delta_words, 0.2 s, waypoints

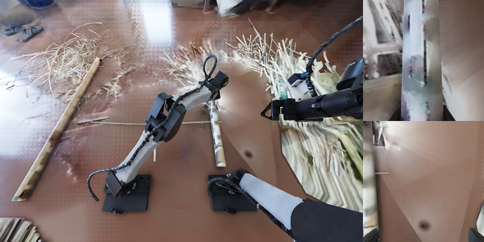R 356 330 186, 1 94 35, 100 0 -4, 92. L 193 527 435, 29 78 56, 94 -34 -1, 40. Camera 557, 0 90 43, 100 0 0

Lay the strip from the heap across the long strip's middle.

R left 4 up 9 away 5 tipaway 3 ccw 3 open 1 L left 2 down 16 away 10 tipaway 3 ccw 3 tipleft 1 close 40
